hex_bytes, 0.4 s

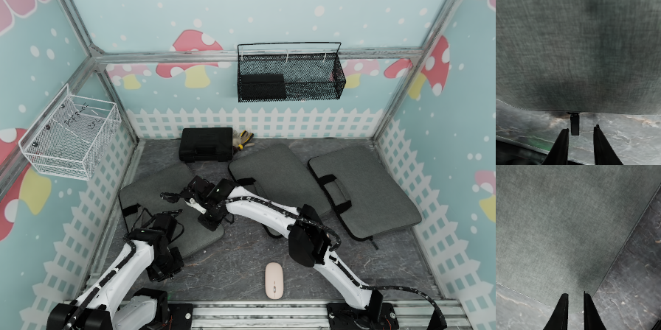R -128 814 406, -24 96 16, 51 -2 86, 12. L -246 858 243, 3 100 -4, 88 -1 48, 24. Camera 886, 0 78 63, 100 0 0

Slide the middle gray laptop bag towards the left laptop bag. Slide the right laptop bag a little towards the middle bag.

6969E96D67B37D28EA8F97F77E667B82B8567FFBC6
